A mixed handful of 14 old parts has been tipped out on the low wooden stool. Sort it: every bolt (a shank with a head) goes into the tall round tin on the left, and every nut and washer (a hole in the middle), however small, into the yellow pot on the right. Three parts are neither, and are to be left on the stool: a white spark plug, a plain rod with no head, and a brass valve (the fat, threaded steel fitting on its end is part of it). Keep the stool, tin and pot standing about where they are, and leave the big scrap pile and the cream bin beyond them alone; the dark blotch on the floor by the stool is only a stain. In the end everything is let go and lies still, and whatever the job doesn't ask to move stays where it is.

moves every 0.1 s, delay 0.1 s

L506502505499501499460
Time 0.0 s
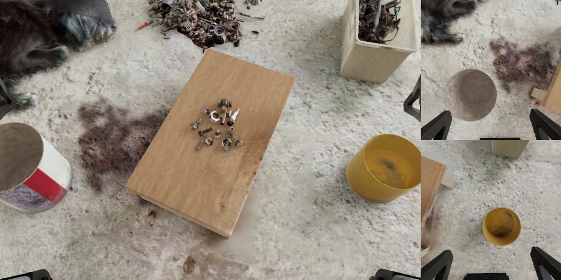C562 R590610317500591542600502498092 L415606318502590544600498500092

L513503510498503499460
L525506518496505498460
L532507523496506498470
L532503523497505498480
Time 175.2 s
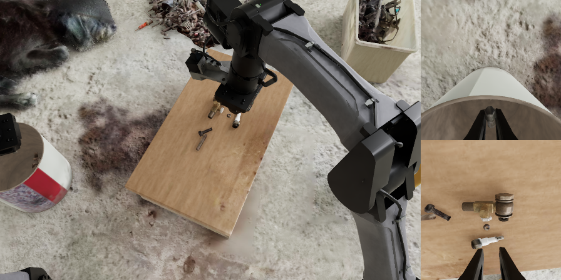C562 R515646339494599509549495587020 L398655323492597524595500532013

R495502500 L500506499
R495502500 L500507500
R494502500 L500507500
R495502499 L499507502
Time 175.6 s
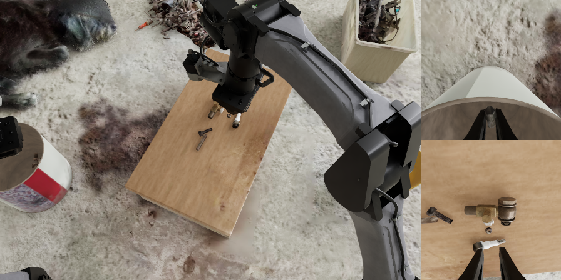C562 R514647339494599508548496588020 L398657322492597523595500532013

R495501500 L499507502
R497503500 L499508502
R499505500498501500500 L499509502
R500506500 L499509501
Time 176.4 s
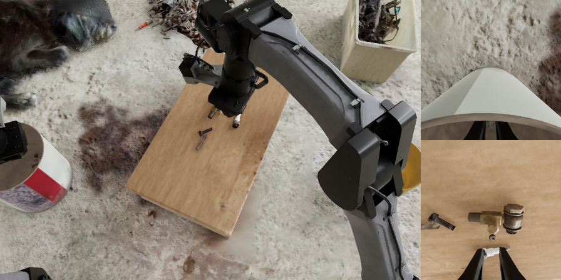C562 R512649339494600506547497588020 L398660322491597525595500532013

R501507500 L500512502
R501506500498501499500 L500513501
R501507500 L500514501
R501508500498501499500 L500515501
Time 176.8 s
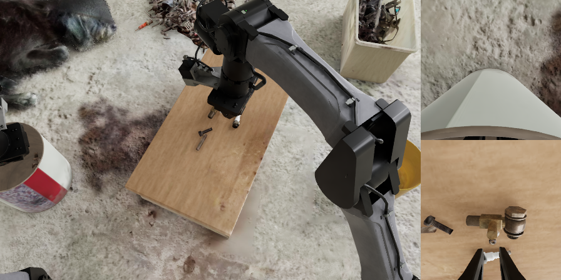C562 R512651339495600505547498588020 L398662322491596525595500532013

R501507500 L500514501
R501508500498501499500 L500515501
R501508500 L500516501
R501508500 L500517501497500499500
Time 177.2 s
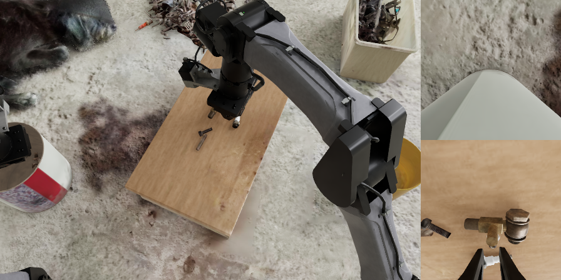C562 R512652339496600504547499588020 L398664322491596526595500532013

R501508500498501499500 L500514501497500499500
R501509500 L500511501
R501511500498501498500 L500509500
R501510499498501498500 L500509500
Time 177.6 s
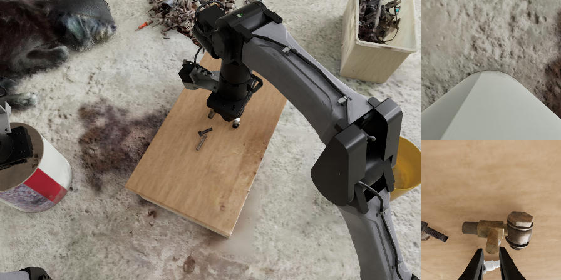C562 R512654339497600503547499588020 L398666323491596526595500532013

R501510499498501498500 L501508499
R501512499497501498500 L500506500
R500500500500500500500 L500500500500500500500
hold
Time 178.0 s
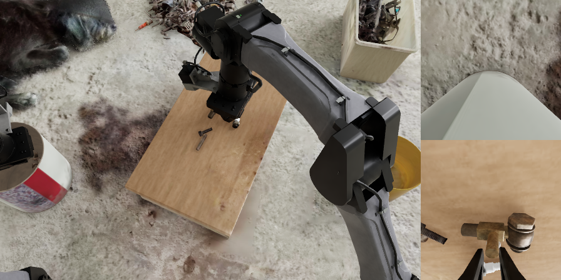C562 R512654339497600502547499588020 L398666323491596525595500532013

hold
hold
R500500500500500500495 L500503499
R500501500500500500495 L501506499498500499500
R500501500500500500494 L501507499
